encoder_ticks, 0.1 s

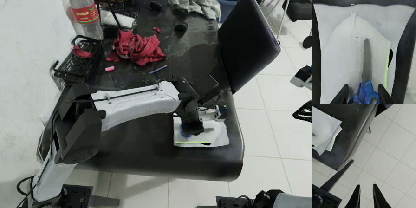R joints -34 84 78 -76 -17 -64, 258 -421 192, 27 18 -95, 52 -85 -1, 21. L joints -57 133 111 -52 9 25, 258 -141 58, 2 -33 -94, -100 -10 1, 46. Camera 3 -30 615, 53 6 -84, 7 -100 -3
1663,3005,2936,1182,1851,1317,21,1394,3558,3313,1462,2152,2336,46

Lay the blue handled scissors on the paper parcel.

1663,3005,2936,1182,1851,1317,22,1395,3550,3334,1431,2152,2337,46
